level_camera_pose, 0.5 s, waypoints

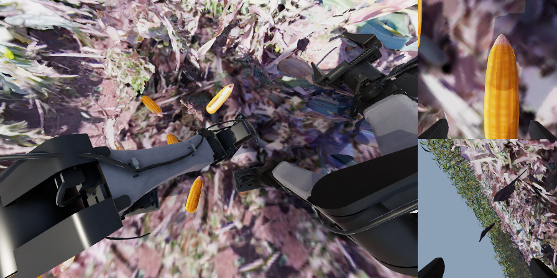R 365 283 340, -29 20 93, -38 87 -31, 80. L 101 522 144, 30 87 38, 79 0 -62, 75. Camera 715, 7 96 26, 100 -7 0
R591571335471520593462587469080 L525631286530587538579500438075

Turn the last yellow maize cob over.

R591571335471520593462587469081 L519618313529589536577500437076
